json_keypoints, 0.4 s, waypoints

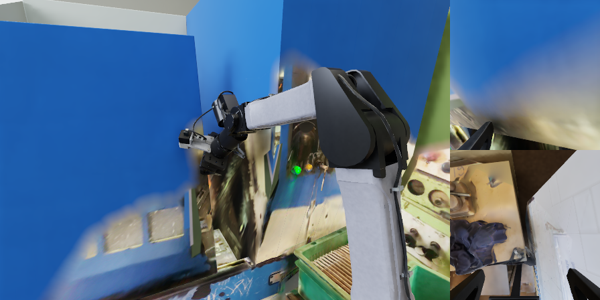R 271 -353 327, 48 -1 -88, 0 -100 2, 92. L -165 817 221, -31 70 -64, 35 71 61, 69. Camera -262 179 450, 23 93 -28, 97 -24 0
{"right": {"points": [213.5, -351.2, 432.3, 271.2, -296.8, 326.3, 271.2, -408.8, 328.0]}, "left": {"points": [-127.5, 732.7, 297.7, -149.7, 848.6, 248.3, -180.5, 785.7, 194.1]}}

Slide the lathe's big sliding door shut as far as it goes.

{"right": {"points": [213.4, -351.1, 432.4, 271.1, -296.7, 326.4, 271.1, -408.7, 328.1]}, "left": {"points": [-108.2, 740.3, 296.8, -123.7, 860.7, 255.8, -157.9, 802.8, 196.6]}}
